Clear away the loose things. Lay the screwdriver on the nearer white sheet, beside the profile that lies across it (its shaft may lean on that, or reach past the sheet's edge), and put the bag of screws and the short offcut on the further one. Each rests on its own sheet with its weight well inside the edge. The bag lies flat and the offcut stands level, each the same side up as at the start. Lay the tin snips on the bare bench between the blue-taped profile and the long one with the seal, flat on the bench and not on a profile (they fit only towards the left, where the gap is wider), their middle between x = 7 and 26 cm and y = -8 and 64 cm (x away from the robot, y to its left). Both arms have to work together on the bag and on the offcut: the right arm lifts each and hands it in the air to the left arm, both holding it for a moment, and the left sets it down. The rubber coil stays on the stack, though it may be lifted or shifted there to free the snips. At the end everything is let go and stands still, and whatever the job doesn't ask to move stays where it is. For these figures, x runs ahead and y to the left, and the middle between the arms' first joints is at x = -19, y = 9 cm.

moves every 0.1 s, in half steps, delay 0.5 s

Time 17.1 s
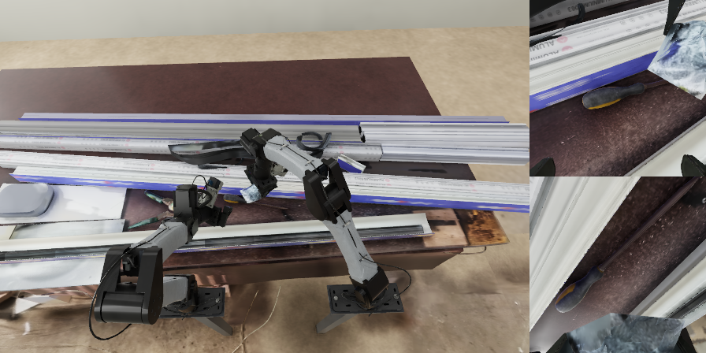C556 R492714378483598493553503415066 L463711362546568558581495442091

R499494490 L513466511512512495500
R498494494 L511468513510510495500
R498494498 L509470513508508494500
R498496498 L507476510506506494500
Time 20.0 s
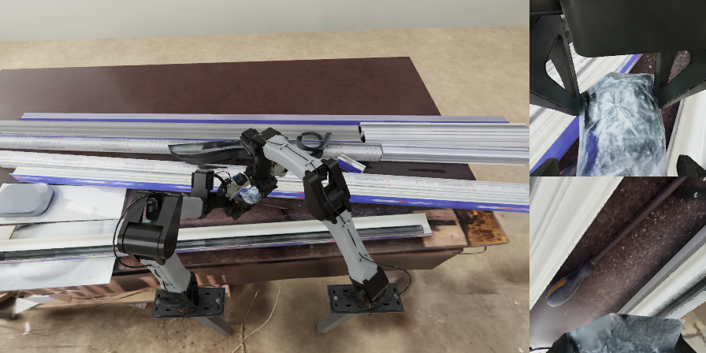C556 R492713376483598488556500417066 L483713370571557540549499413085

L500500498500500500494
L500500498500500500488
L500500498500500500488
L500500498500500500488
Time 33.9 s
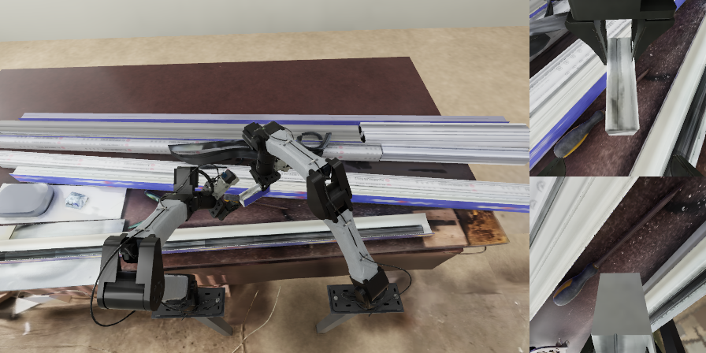C556 R495709378486598490556500417030 L473699362563565543556500417076

R500496500
R500496500
R500496500
R500496500
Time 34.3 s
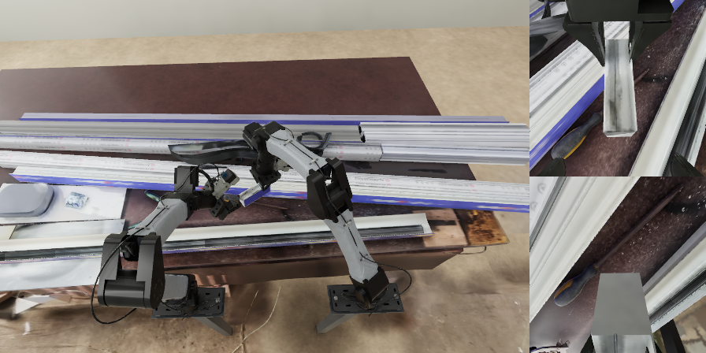C556 R496709378486598490556500417030 L473699362564565542555500417076

R500496500
R500496500 L508512506500498502482
R500496500 L519524513500498500482
L531538518498498502491
L533554516494496502500
L531560516492494504500
L527562512490492503500
L520554505490490503500
L514546503490490503500
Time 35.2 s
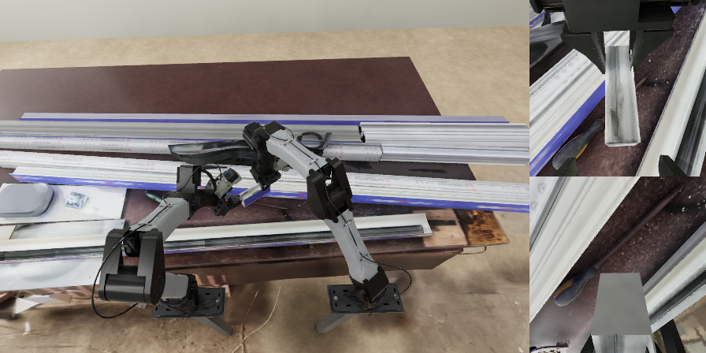C556 R496708378485598491556500417030 L476700365565563543553502415059

L502536498492490504500
L496528494492492504500
L492520492494492504500
L492520492494494504500
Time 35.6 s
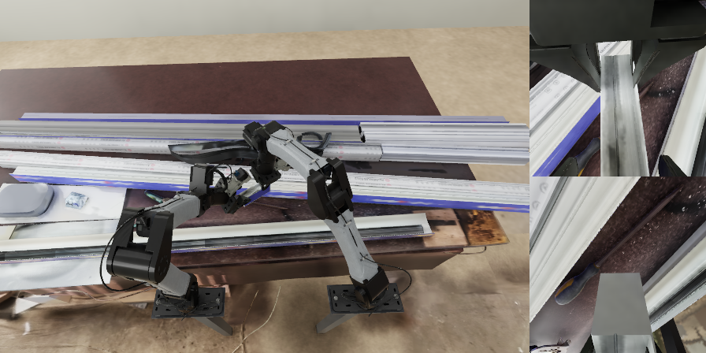C556 R496708378485598491556501417030 L483706370566562542552502415059

L492520492496494504500
L492518492496494504500
L495520490496496504500
L497516490496496504500
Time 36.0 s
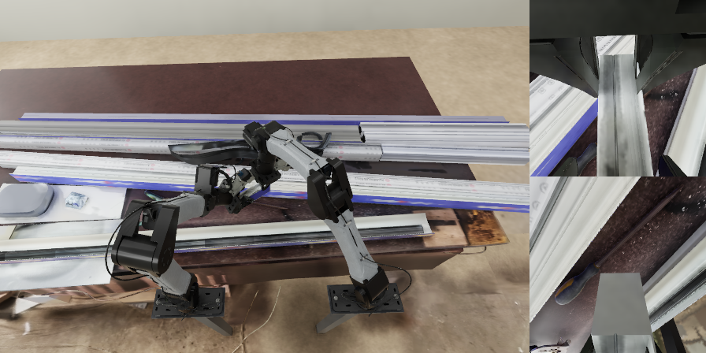C556 R496708378485598491556501417030 L484708370565563542554501416059

L498510494
L498504496
hold
hold
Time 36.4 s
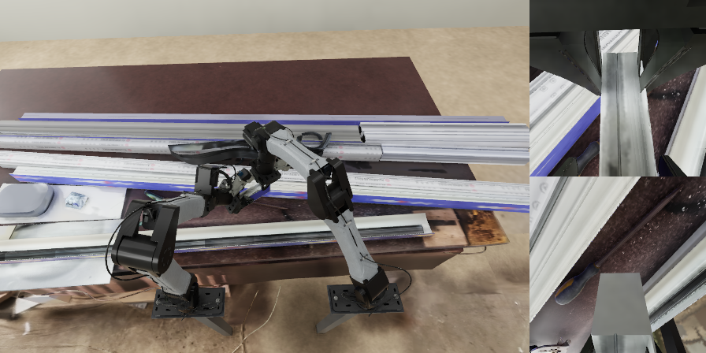C556 R496708378485598491556501417030 L484710370564564543555500417059

hold
hold
hold
hold
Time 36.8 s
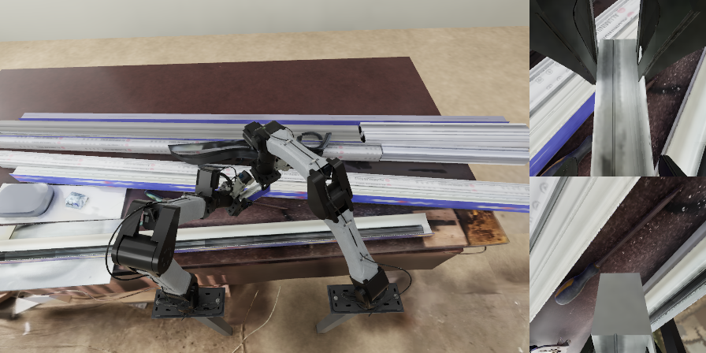C556 R496708378485598491556501417030 L483711369562566542556500417059

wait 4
L500498500500502500460
L500496502500502500460
L500496502500502500462
L502496502500502498471
L502496502500502498471
L502496502500502498471
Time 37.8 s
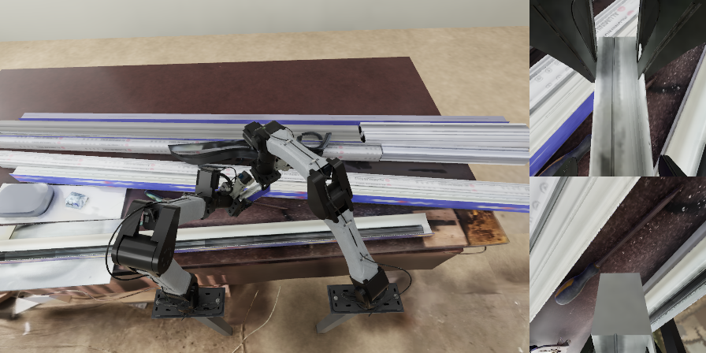C556 R496708378485598491556501417030 L483711369562566542556500417038

L502496502
L502496502
L502496500
L504496500
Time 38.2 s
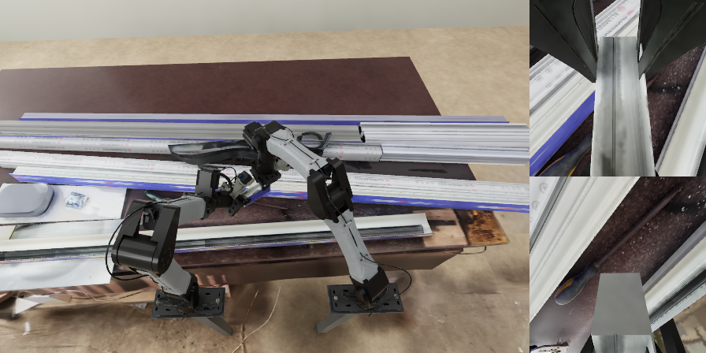C556 R496708378485598491556500417030 L483711369562566542556500417030

L504496500
L504496500
L502496502
L502496502
L502496502
L504496502
L504496502
L502498502
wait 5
R500502500500500500527
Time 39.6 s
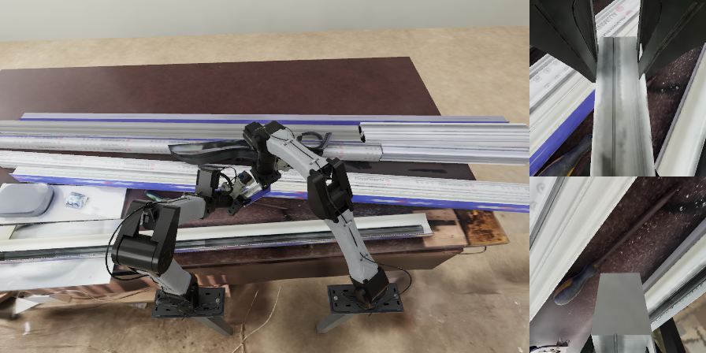C556 R496708378486598490555500417030 L483711369563566542556499417030

R500502500500500500527
R500502500500500500522
L496504504500494504490
L492506506500492506490
L490506505500492506490
R509478513502504500500 L470506496500490504490
R518454527504506502500 L455508483500492504490
R538436540506508504500 L419510473498484502490
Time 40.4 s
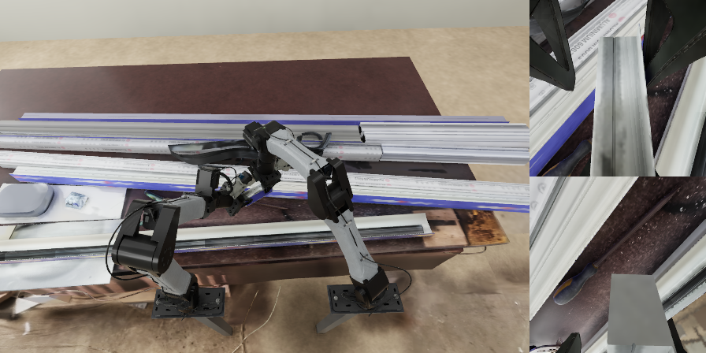C556 R496708378486598490556500417056 L485710368566564540553499415030

R553438547506506504500 L390512461498476502490
R593460518500504496500 L366512470498460500490
R619474493500500492500 L355510483500448500490
R638488474501498486500 L348514493498438498490
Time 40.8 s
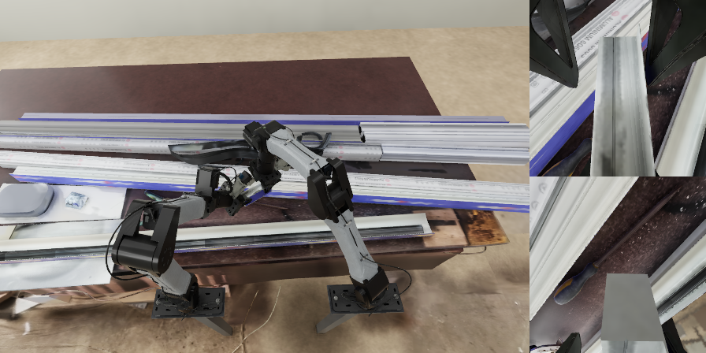C556 R496705378485598491555501417056 L482711369564564542555500417030

R641492480507496484500 L344514499498432498490
R643498487507496482500 L340518498496426498490
R645504491507494480500 L340520498494422498490
R651506491505496478500 L338524498492420496490
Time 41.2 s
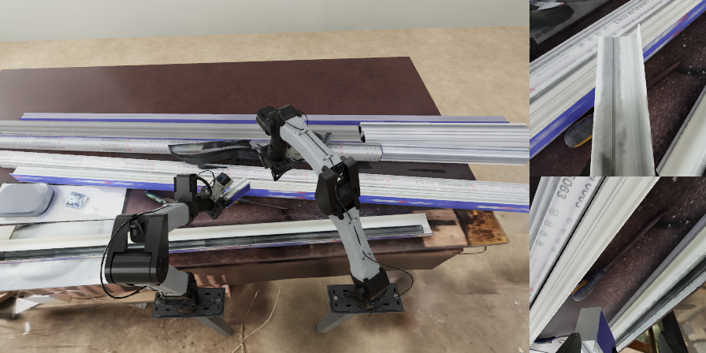C556 R510696382484598492551501414056 L460711368552565556573500432030

R653504487505496478500 L336534496489418491490
R629502490503496482500 L334534498489416491490
R601502492501494484500 L327520510492414494490
R556508495499494488500 L321508517498412496490
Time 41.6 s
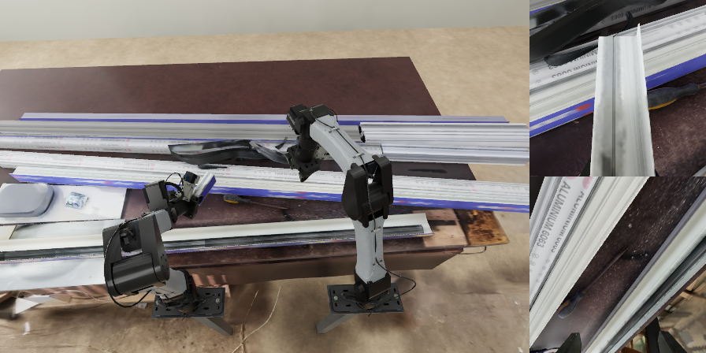C556 R532693379489599497550503413056 L432710372526562574593504464030

R528514496499494490500 L317506515498410496490
R514514497496496494500 L317510509498408496490
R510510497496498494500 L315510507498406498490
R508510496496498494500 L313508505498402498490
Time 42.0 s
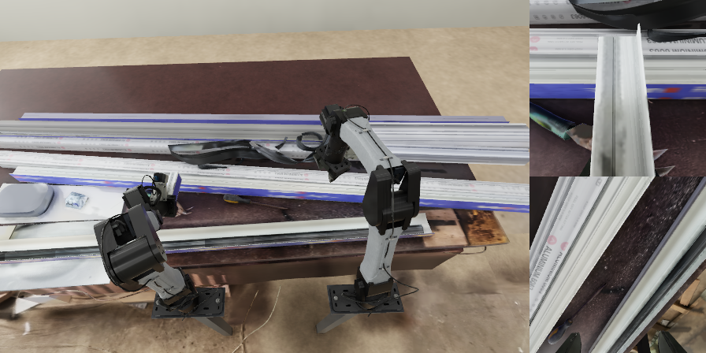C556 R552691378495600501548503413056 L410715373501564577600501499030

R508510496496498496500 L314506501500400498490
R508510496 L332518494500408500490
R504510496 L350526489500414500490
R502508496 L395554482498436500490
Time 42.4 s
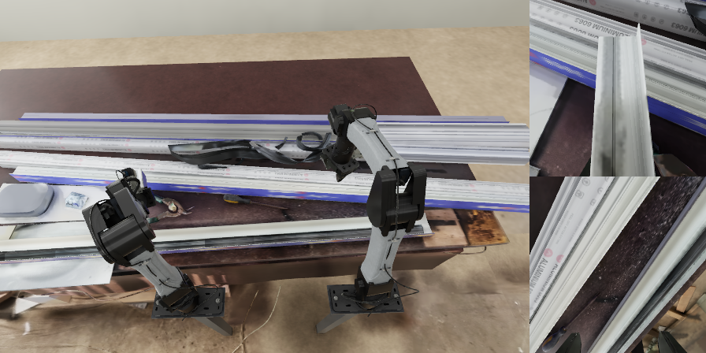C556 R556691378497600501551503414056 L379716379467565569590499544030

R502506498 L431572478498452502490
R500506498 L464584474498468502490
R500506498 L477588477496478502490
R500506498 L485564479496484502490
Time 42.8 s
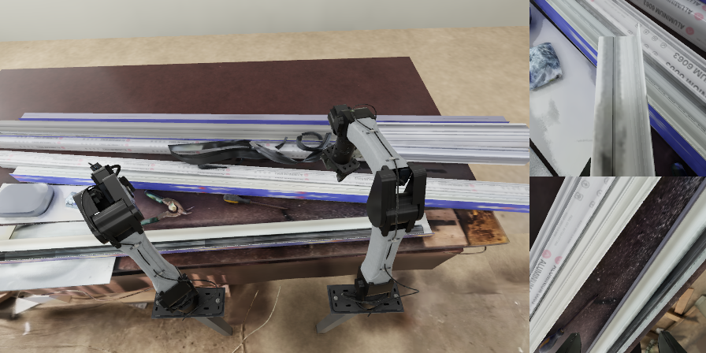C556 R557692378499600501551502414056 L353718384442565549564499577030

R500504500 L487546481496488502490
L487520485498490504490
L487506485500490504490
L487502485498490504490
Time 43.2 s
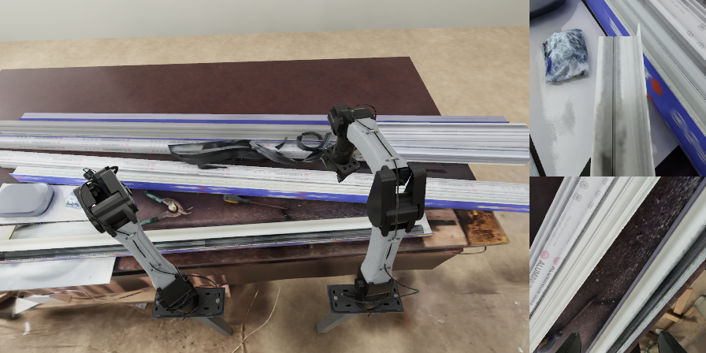C556 R557692377499600501552501414056 L346731384436565540551498586030

L489502483498490502490
L489504483498490502490
L489504483498490502490
L491504485498490502490
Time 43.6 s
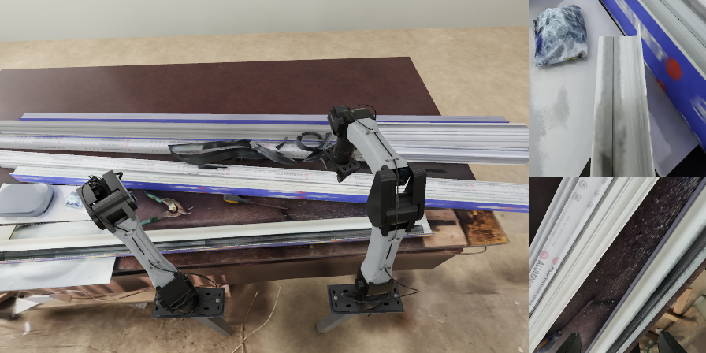C556 R557692377499600501552501414056 L346736383436566539551499586030

L493504488498494502490
L496504494
L498502496
hold
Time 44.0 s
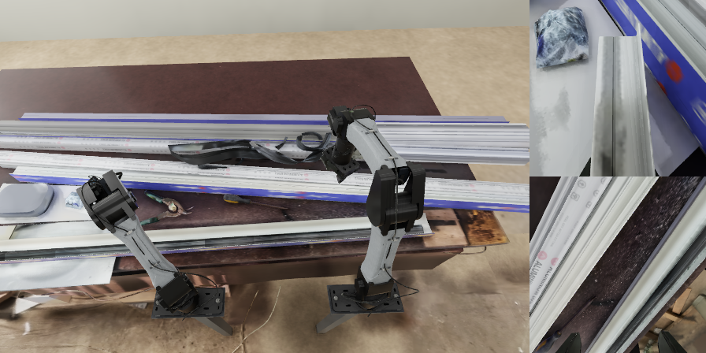C556 R557693377499600500552500414056 L345736383435565538549499587030

hold
hold
L502500500500500500525
L502500500500500500525
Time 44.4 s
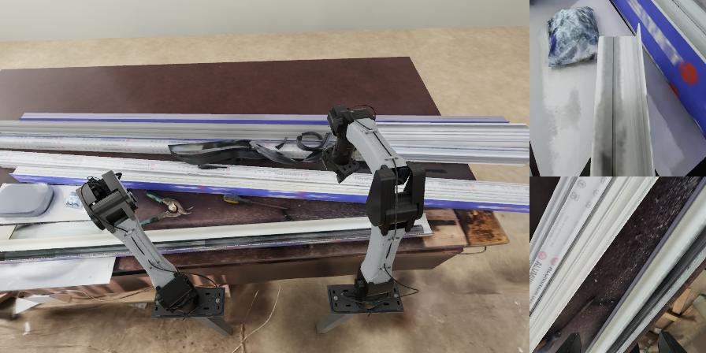C556 R557693377499600500552500414056 L344737381433565535547500588030

L502502500500500500521
L504502500
L504504500
L504504500
L500462504502500502500
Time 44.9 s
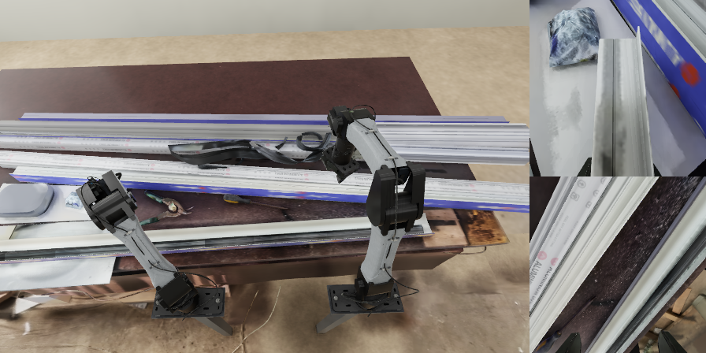C556 R557693377499600500552500414056 L344736381432565536547500588053

L496422508506500504500
L501388510506502504500
L503350520511504509500
L523354513509508509500
L544382503504514502500
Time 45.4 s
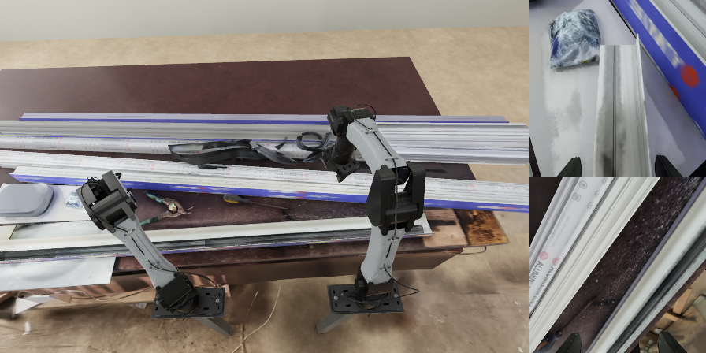C556 R557692378499600500552501414056 L344737381433565535547500588054

L584428495494538496500
L621466493485560491500
L646492501477584489500
L656496509474598492500
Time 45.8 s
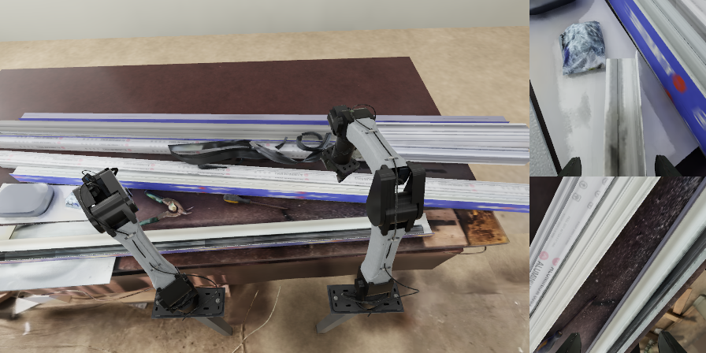C556 R557692378499600500552501414056 L344723380433565535547500589054

L667490514474608496500
L675486515476614501500
L681484515478616503500
L680486511480616505500
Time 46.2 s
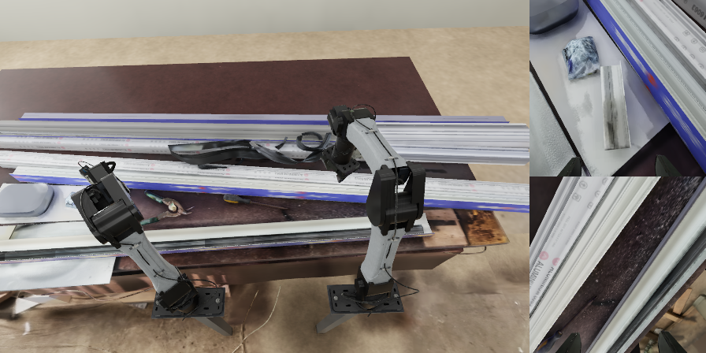C556 R557692378499600500552501414056 L357716377442570542562504579054

L680488507481616509500
L678488503483614511500
L676488499485614513500
L675488497487614515500
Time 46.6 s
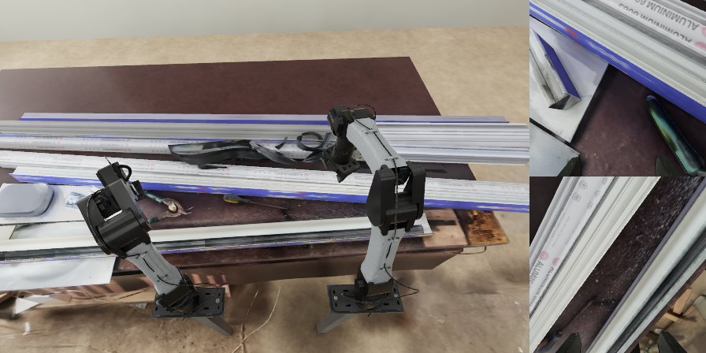C556 R557692378499600500552501414056 L380716378470580551592510538054

L668484498491612519500
L664478502497610520500
L658472506503610522500
L654470509505608522500
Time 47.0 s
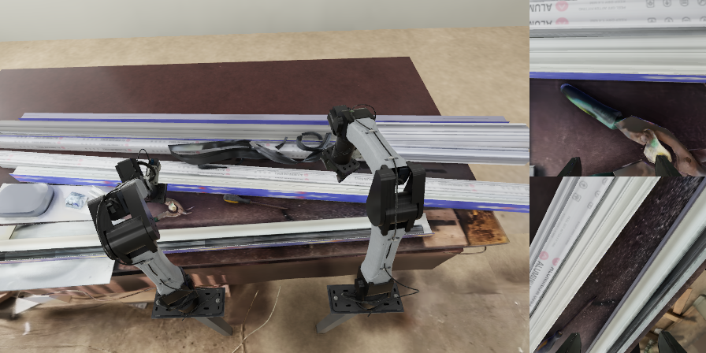C556 R557692378499600500552501414056 L406717378496588548598514483054

L652476507507608524500
L650488505507606524500
L644506499504602526500
L639522494502600526500
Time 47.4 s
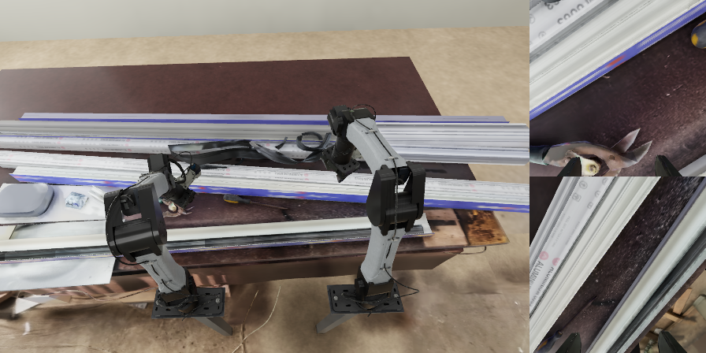C556 R557692378499600500552501414056 L432719376512593535572516433054

L611524493505584522500
L586518495505568518500
L548508497505544512500
L526500500504526506500
